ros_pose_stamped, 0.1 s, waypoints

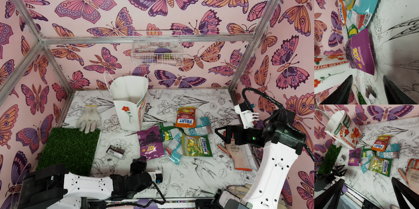R 222 -304 314, 59 51 -62, 30 -86 -42, 94. L 186 36 66, 79 -27 -55, -55 8 -83, 60. Camera -112 -30 898, 63 -1 -78, -2 -100 0
right_pose: {position: {x: 0.2224, y: -0.3036, z: 0.3138}, orientation: {x: -0.898, y: -0.067, z: -0.350, w: 0.258}}
right_gripper: {position: 0.0938}
left_pose: {position: {x: 0.1861, y: 0.0362, z: 0.0656}, orientation: {x: -0.549, y: 0.688, z: -0.398, w: 0.257}}
left_gripper: {position: 0.0605}

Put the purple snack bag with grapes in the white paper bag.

right_pose: {position: {x: 0.2223, y: -0.3028, z: 0.3139}, orientation: {x: -0.897, y: -0.066, z: -0.351, w: 0.260}}
left_pose: {position: {x: 0.1920, y: 0.0265, z: 0.0688}, orientation: {x: -0.531, y: 0.689, z: -0.402, w: 0.286}}
left_gripper: {position: 0.0599}
